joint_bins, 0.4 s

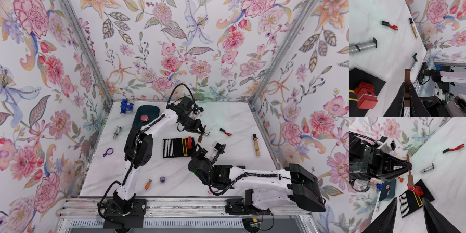R joints 71 76 40 -7 62 84, 238 -69 181, 94 3 -33, -21 -72 -66, 49. L joints -36 124 112 -51 46 -11, 338 -89 183, -16 -77 -62, -51 -47 72, 11. Camera -124 71 882, 63 -1 -77, 0 -100 1

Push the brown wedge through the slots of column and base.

128 128 127 130 128 127 131 128 128 128 128 128 128 0
